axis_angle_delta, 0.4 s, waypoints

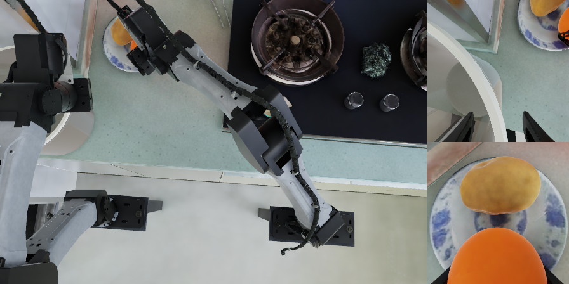R 415 187 50, 40 43 -81, 73 -68 0, 73. L 251 308 165, 36 21 -91, 17 -97 -16, 56. Camera 49 -9 816, 18 1 -98, 7 -100 0

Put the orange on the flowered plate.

right position: 1.5 1.1 -0.2; rotation: 0.69 -0.71 -0.14 3.5; gripper: 6.5
left rotation: -0.92 -0.09 -0.38 0.1; gripper: 5.5
